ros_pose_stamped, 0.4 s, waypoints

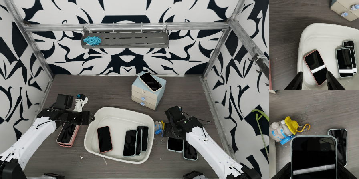R 242 -256 127, 33 -14 -93, -20 -98 7, 74. L 311 188 153, 38 -45 -81, -22 -89 39, 44. Camera -95 -42 910, 62 -1 -78, -1 -100 0
right_pose: {position: {x: 0.2419, y: -0.2562, z: 0.1269}, orientation: {x: 0.978, y: -0.094, z: 0.176, w: 0.055}}
right_gripper: {position: 0.0741}
left_pose: {position: {x: 0.3109, y: 0.1879, z: 0.1529}, orientation: {x: 0.949, y: -0.067, z: 0.214, w: 0.220}}
left_gripper: {position: 0.0445}

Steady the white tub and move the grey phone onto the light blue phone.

right_pose: {position: {x: 0.2529, y: -0.3017, z: 0.1239}, orientation: {x: 0.973, y: -0.074, z: 0.218, w: 0.025}}
right_gripper: {position: 0.0337}
left_pose: {position: {x: 0.2761, y: 0.1793, z: 0.1567}, orientation: {x: 0.975, y: 0.022, z: 0.178, w: 0.134}}
left_gripper: {position: 0.0906}
